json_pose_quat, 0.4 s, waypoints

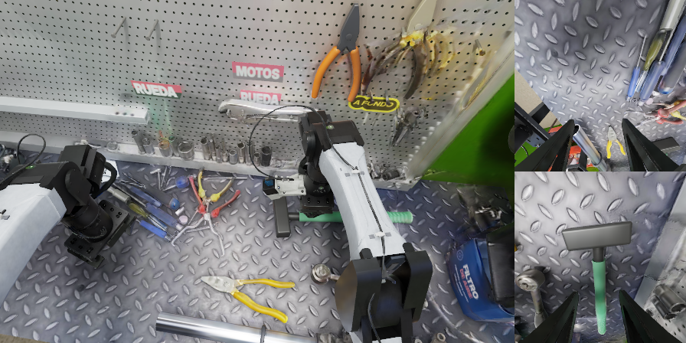R 464 -103 89, 1 0 -100, 100 10 0, 56. L 298 296 122, -2 0 -100, 95 -32 -2, 65. Camera 131 -21 724, 54 7 -84, 13 -99 0
{"right": {"position": [0.464, -0.103, 0.089], "rotation": [0.003, 0.672, 0.740, 0.001], "gripper": 0.056}, "left": {"position": [0.298, 0.296, 0.122], "rotation": [0.004, -0.811, -0.585, 0.008], "gripper": 0.065}}

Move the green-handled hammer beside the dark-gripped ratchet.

{"right": {"position": [0.463, -0.097, 0.082], "rotation": [-0.002, 0.666, 0.746, -0.006]}, "left": {"rotation": [0.005, -0.811, -0.585, 0.007], "gripper": 0.066}}
